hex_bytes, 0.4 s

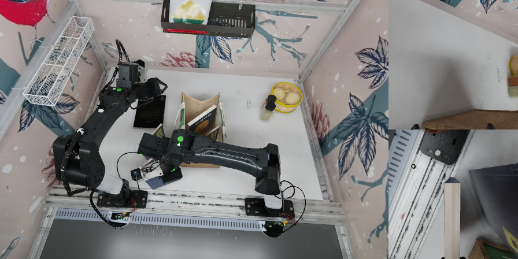R -91 703 214, -27 96 -4, -36 -6 93, 8. L -127 656 568, 52 59 62, 80 -60 -10, 50. Camera 889, 2 87 49, 100 -3 0

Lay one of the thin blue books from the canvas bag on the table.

7F580080A807801816FFF7F57F98028007FF7FD74D
